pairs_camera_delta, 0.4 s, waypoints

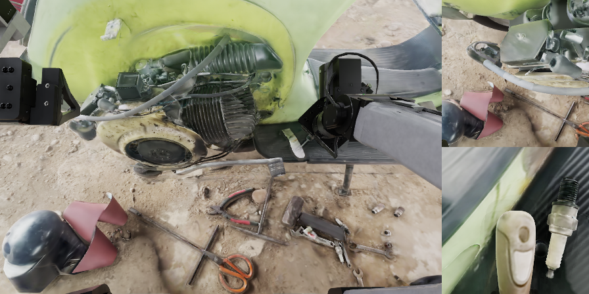R 245 -44 571, 24 1 97, 68 71 -17, 20. L -257 -54 323, 0 7 100, 100 -1 0, 92. Camera 755, 0 -52 -86

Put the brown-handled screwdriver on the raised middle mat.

R: position x=+10 y=-38 z=-63 rotation rx=+0.0 ry=+0.3 rz=+0.1 grip=-17 | L: position x=+0 y=+0 z=+0
